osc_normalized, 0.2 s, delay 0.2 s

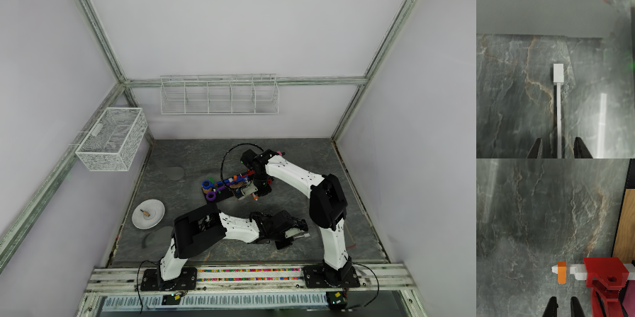R 319 -43 99, 2 2 -100, 92 39 3, 12. L 146 -176 39, 13 -69 -72, -98 -18 0, 27. Camera -114 58 871, 64 -2 -77, -2 -100 1

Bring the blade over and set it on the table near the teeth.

[0.000, 0.000, 0.000, 0.000, 0.000, 0.000, 0.73, 0.000, -0.004, -0.004, 0.000, 0.000, 0.000, 0.40]
